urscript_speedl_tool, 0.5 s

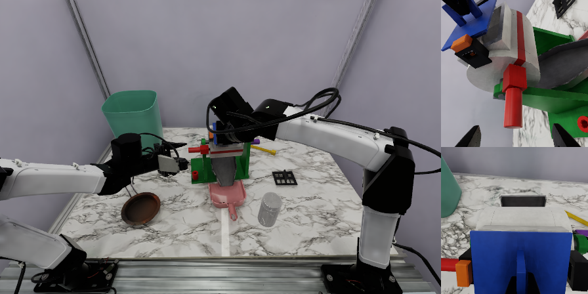R 30 364 515, -18 59 79, 98 7 17, 6. L -121 442 494, 78 21 58, 7 90 -42, 61. Camera 636, 1 64 77, 100 -1 0

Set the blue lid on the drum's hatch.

speedl(in_tool([0.000, 0.003, 0.005, 0.00, 0.00, 0.00]), a=5) # right
rq_move(255) # right
speedl(in_tool([0.000, 0.000, 0.000, 0.00, 0.00, 0.00]), a=5) # left
rq_move(93) # left
